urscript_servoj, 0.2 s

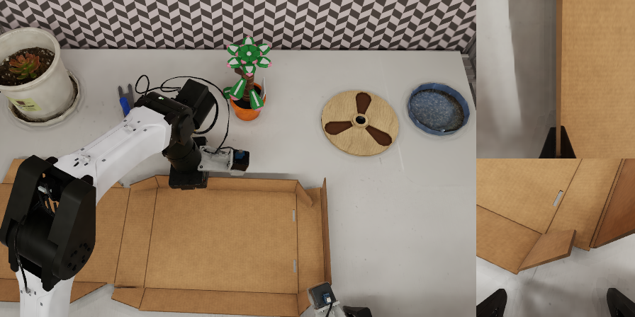R joints 91 57 20 -42 36 64, 95 -151 33, 57 18 -80, 37 -93 6, 92. L joints -27 124 98 -59 11 64, 368 76 35, -4 -21 -98, -100 3 4, 3. Camera -1 -5 851, 46 1 -89, 1 -100 0
servoj([1.5895, 0.9898, 0.3567, -0.7303, 0.6209, 1.1209]) # right
rq_move(3) # right
servoj([-0.4763, 2.1722, 1.7049, -1.0346, 0.1934, 1.1089]) # left
rq_move(248) # left

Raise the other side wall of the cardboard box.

servoj([1.5680, 1.0305, 0.3432, -0.6577, 0.6014, 1.0782]) # right
rq_move(4) # right
servoj([-0.4785, 2.2254, 1.6738, -0.9717, 0.1679, 1.1075]) # left
rq_move(255) # left
